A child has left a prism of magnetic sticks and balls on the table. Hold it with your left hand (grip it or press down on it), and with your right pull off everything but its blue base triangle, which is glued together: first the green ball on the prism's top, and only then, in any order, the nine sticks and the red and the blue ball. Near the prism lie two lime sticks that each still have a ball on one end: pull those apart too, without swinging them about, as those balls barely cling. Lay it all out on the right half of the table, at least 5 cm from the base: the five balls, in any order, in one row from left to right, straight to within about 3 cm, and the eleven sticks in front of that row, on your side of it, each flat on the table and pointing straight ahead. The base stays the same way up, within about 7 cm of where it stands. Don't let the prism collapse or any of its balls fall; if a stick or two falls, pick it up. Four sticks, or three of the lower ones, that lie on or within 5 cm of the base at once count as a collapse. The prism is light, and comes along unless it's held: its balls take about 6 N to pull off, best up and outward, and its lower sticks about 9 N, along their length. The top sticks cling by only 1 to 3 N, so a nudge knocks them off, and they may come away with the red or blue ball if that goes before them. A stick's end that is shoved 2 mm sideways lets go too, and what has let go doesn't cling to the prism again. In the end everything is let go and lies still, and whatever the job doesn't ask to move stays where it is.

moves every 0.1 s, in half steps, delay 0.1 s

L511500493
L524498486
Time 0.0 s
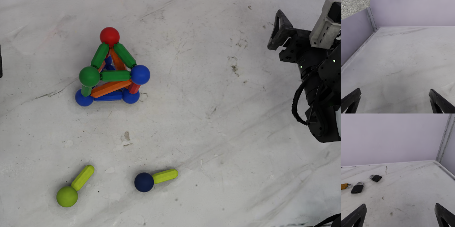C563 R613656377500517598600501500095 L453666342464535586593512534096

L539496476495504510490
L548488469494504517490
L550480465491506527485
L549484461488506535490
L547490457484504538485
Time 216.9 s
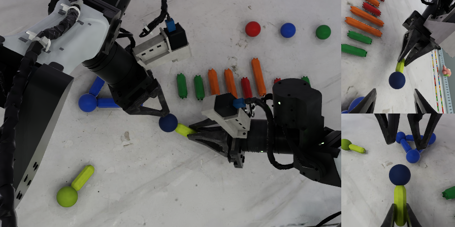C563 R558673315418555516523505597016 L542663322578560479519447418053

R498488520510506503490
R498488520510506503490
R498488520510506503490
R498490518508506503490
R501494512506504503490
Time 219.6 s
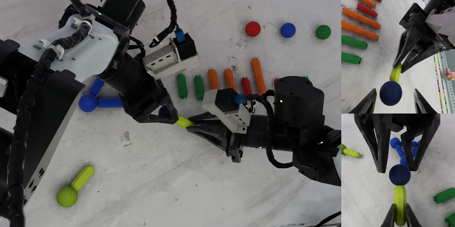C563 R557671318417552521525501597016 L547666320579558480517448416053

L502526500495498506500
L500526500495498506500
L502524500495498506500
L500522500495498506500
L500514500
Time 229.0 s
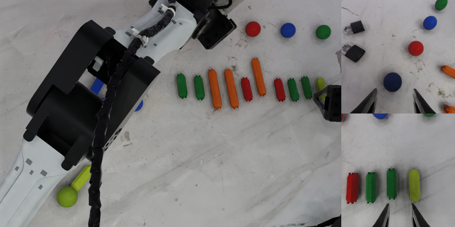C563 R630675342495586551600501509030 L573672374558569544562498421050

R422458494491524509500 L433442446501500488500
R422460492491528511500 L433444446503500488500
R422460492491530511500 L436442445504500486500
R445464502499524512500 L458442463505502487500
R444470500495524511500 L458442461507502487500
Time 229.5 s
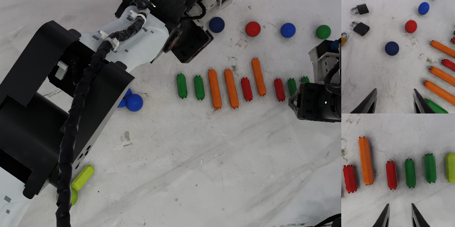C563 R614672335498593537600502501030 L559668362558570542563494423050

R434476495491526513500 L452448457505502487500
R415474491488524515500 L436456439501502488500
R430472500496520514500 L452456457503502488500
R434474497494524515500 L454452457505502489500
R426476492490524515500 L451458448505502489500
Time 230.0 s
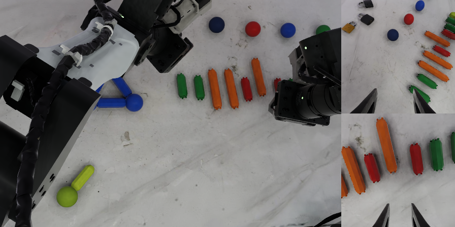C563 R603672330500597525600502490030 L549664354560568542564491424050

R407476488486524517500 L439464433501504488500
R426476496492520515500 L451464450501504490500
R426478492490522517505 L455462455503504488500
R419480483486524519505 L452468444503506490500
R398480479482522520500 L438478425499506492500
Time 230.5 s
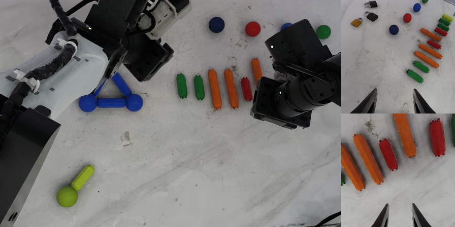C563 R592671326503599513598500479033 L539659346562566543565488425050

R415482485488518521500 L452476442501506494500
R418482481486520521500 L454476443501506494500
R414482477482522520500 L449482434497506494500
R394480472478522522500 L434490418493506493500
R414482481483518522500 L451490434494506495500
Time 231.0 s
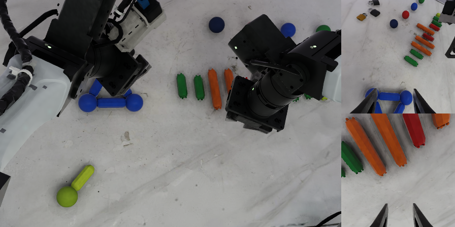C563 R579671321501600501595499470034 L528655337564564544565485426050

R416480475482520520500 L455490433497508494500
R413480470478522520500 L452494426494508495500
R393480466474522521500 L439498411490508495500
R412482472480518520500 L453496429492508495500
R417482469478520520500 L460498427493510493500
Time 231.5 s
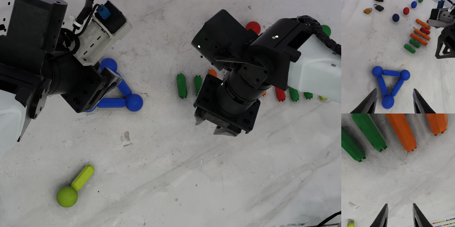C563 R564671316496599489592499460034 L517651328564562545567483427050

R413480466476520519500 L457504419491510493500
R395478464472522521500 L444504407489510493500
R413480470478516520500 L460502421491510493500
R413478466478516518505 L468502422491512493500
R412476462478516518505 L467508418489512493500
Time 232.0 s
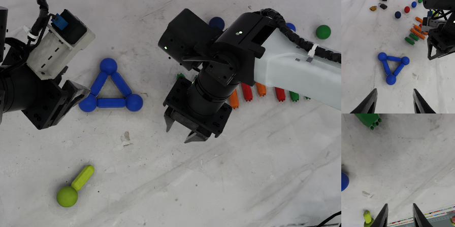C563 R552671311492597477587496451035 L506648320565561545567482428050

R396476458476518519500 L457506411487510491500
R415478465480514518500 L474506423489512491500
R417478465484510514500 L484506424489514491500
R411476466491508513500 L486502426491514489500
R396474460495506513500 L474494425493510489500
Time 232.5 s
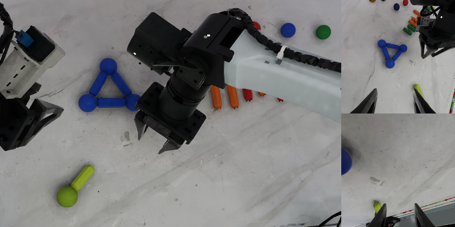C563 R539671306488595470584494446039 L496649311565563542567478429050

R417478465495504513500 L487488438495510489500
R427480468493504513500 L494484441497512488500
R432482475493506511500 L500482446499512488500
R428482476495504513500 L495484449498510486500
R431482472495502513500 L501486454498510486500
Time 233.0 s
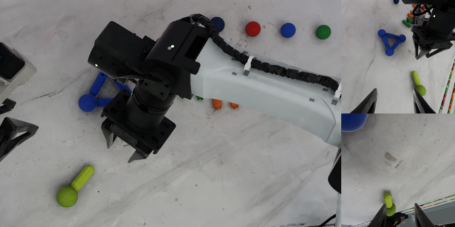C563 R526671301487594470583494445039 L489648304565564540567477429050

R441480471495502511500 L505486458498510486500
R454480483495502511500 L512488463498508486500
R463484486495502511500 L517490470498506486500
R469490487495502511500 L523492474498506486500
R467492484495502513500 L522494478498504486500
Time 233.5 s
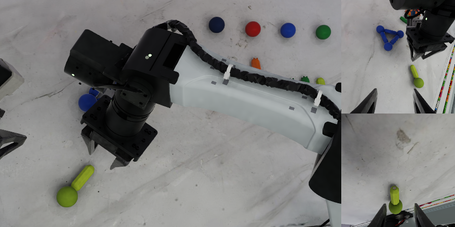C563 R520672298487594470583494445039 L486648300566564538564477427050

R464494484496500514500 L520496478498502486500
R462498484496500514500 L520500478496502483500
R462500484496500514500 L521502476496502483500
R463496488496500514500 L523502476496500483500
R467490490496500516500 L523502476494500483500
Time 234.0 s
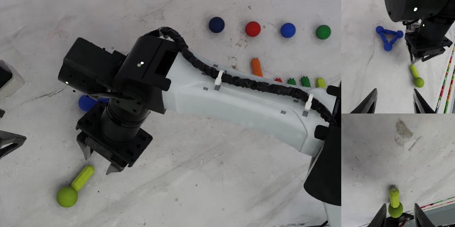C563 R519674296488594469583493444039 L486648300567564539564478426050

R469484493496500516500 L523502476494500483500
R470484495496500516500 L522500478496500483500
R473484493496500514500 L522498478496500483500
R473484493496500514500 L518498480495500487500
R477484493496500514500 L511494487497500492500
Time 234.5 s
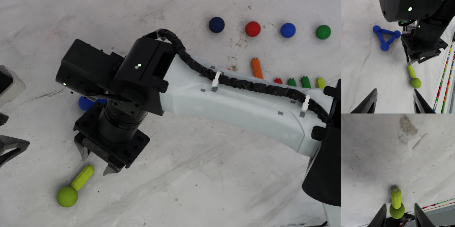C563 R518675296486594469583494444039 L488649299569562538563474427050

R481486494497500510500 L507496493
R486488496499500508500 L505500494
R492488499
R496490502
R500490502
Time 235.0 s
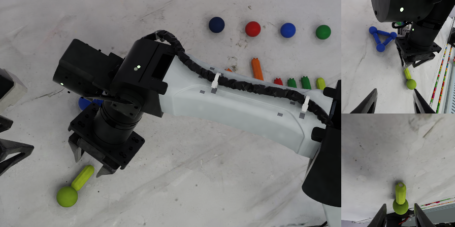C563 R515674295482593468583496444039 L489648297571560537562471427050

R500490502
R500492502
R500492502
R500492502
R500492502
R500492502
R500492502
R500492502
R500494502
R502498500
hold
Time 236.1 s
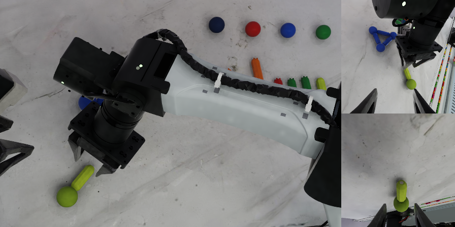C563 R515673295481593468583498444039 L489648297571560537562471427050

hold
R502504500
R502504500
R502504500
R502514498
R501524494
R501532494
R501534492
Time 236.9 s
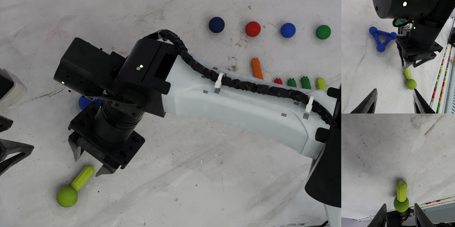C563 R515673295481593468583498444039 L489648297571560537562472427050

R499528494
R496528496
R496528496
R498528496
R499530494
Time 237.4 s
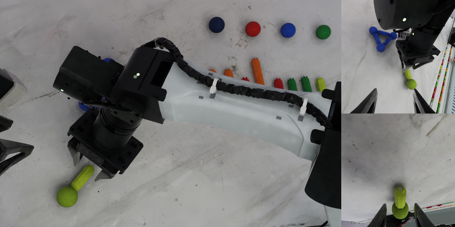C563 R515676294481593468583498444039 L489648297571560537562472427050

R499530494
R501528494
R502528496
R504526496
R504526498
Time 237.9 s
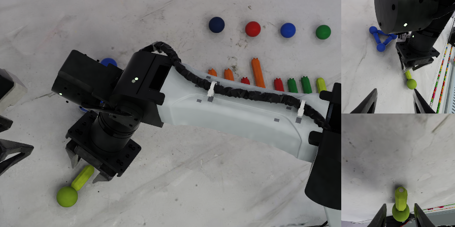C563 R514677293480593468583499444039 L489648297571560537562472427050

R504526496
R504524496
R504524496
R504522496
R504518498
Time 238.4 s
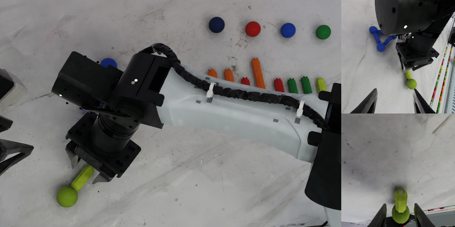C563 R514678293480593469583499444039 L489648297571560537562472427050

R504516498
R502510500
R502504500
hold
hold
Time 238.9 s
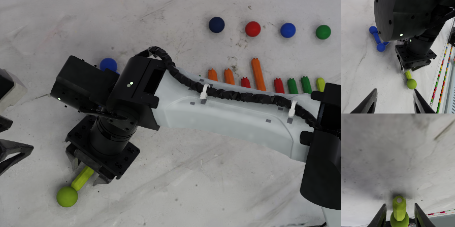C563 R514680293482593468583497444039 L489648297571560537562472427050

hold
hold
hold
R498498502500500500462
R500498500500500500462
R498498502500500500484
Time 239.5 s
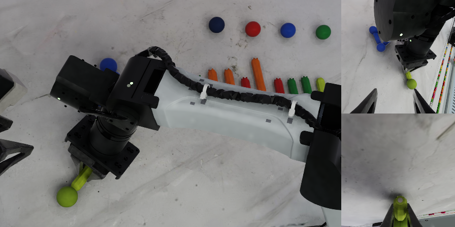C563 R514680293482593468583497444017 L489648297571560537562472427050

R498498500500500500485
R498498500500500500485
R498498500500500500485
R500492500
R500486500
R502476504
R503466506
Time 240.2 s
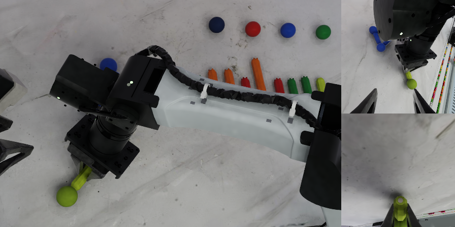C563 R514680293482593468583497444016 L489648297571560537562472427050

R508466521507506511490 L506506505
R516470536512510519490 L513512507
R521472549519514528490 L525522515
R509458565526518539490 L534532518
R496452574531520548490 L540538524
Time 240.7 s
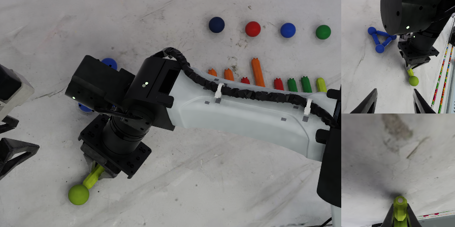C563 R520680295480594471581500441016 L492650298571560536561472426050

R490454573533520550490 L539540532
R488460573535520550490 L540540541502494500500
R488460575535520550490 L539540547504492500500
R486458577535520550490 L539538550506490501500
R484454577535518550490 L537534550506490501500
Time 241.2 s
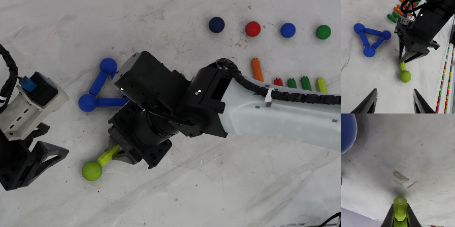C563 R525680305459591488572524434016 L502658300573561532559469425050

R477450564529514543490 L523524547506490501500
R476448558528512539490 L519520544508490501500
R476448552526510537490 L518516540508492501500
R483450546524510535490 L519518532508494501500
R487452545523510533490 L515514530508494501500
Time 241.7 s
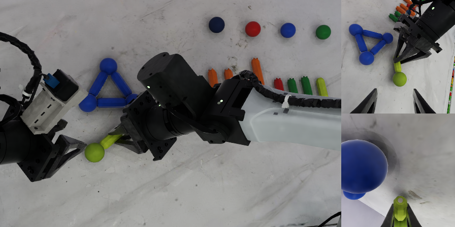C563 R525680312446584502562541433016 L508664305572561534561469427050

R484450538519508528490 L509510525508496501500
R484448536517506526490 L510508523508496501500
R484448534517506526490 L512510521508498503500
R488450533518506524490 L514512520506498503500
R492454533518506524490 L514512520506498501500
